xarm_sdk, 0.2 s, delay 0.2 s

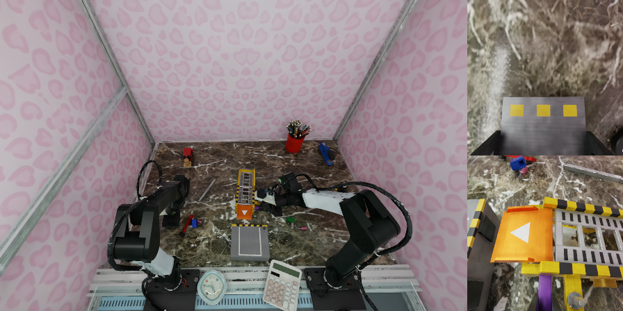R 266 -53 59, 4 76 -65, 100 -7 -2, 12. L 227 358 45, -6 41 -91, 99 17 1, 75. Camera -122 59 876, 65 1 -76, -1 -100 -2
right.set_servo_cartesian([266.0, -52.6, 59.4, -178.2, -49.5, 84.6])
right.set_gripper_position(112)
left.set_servo_cartesian([227.3, 358.2, 44.8, 179.7, -24.3, 99.7])
left.set_gripper_position(698)

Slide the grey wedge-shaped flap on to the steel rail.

right.set_servo_cartesian([265.8, -52.7, 59.5, -178.1, -49.5, 84.6])
right.set_gripper_position(91)
left.set_servo_cartesian([276.6, 316.0, 57.3, 179.3, -24.7, 83.6])
left.set_gripper_position(579)
